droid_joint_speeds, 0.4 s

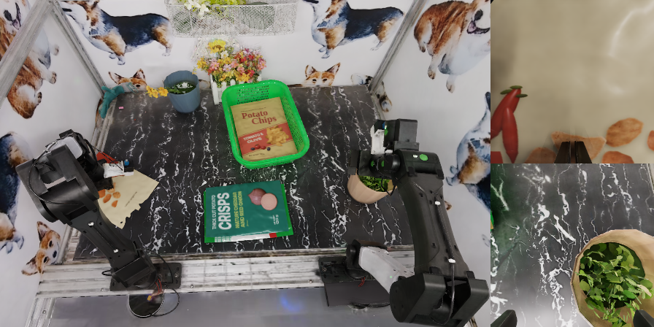R joints -11 58 57 -58 0 1, 249 -343 192, 50 -8 -86, -16 -99 0, 92. L joints 31 113 73 -52 4 102, 299 472 19, 1 -7 -100, -95 -32 1, 6. Camera -133 23 868, 51 -2 -86, -4 -100 0

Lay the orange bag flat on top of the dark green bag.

[0.00, 0.00, 0.00, 0.00, 0.00, 0.00, 0.00, -0.24, -0.41, -0.10, -0.29, 0.01, -0.39, 0.98]
